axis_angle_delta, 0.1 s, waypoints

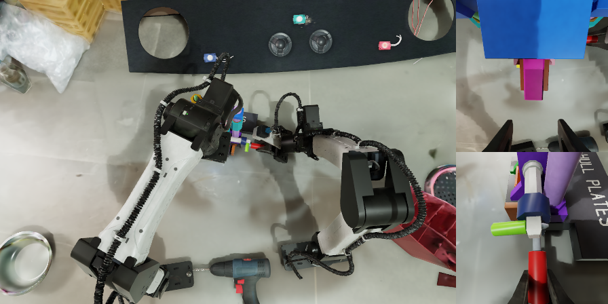R 343 -128 35, 24 72 -64, 94 -33 -1, 18. L 297 33 220, 17 -3 -99, -33 -94 -3, 47. Camera 87 17 829, 30 -5 -95, -15 -99 0

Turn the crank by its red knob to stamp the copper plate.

right position: -0.1 -0.1 -0.1; rotation: -0.67 -0.52 -0.53 0.7; gripper: 1.7
left position: 0.0 0.0 0.0; rotation: 0.07 0.99 0.10 0.6; gripper: 4.8
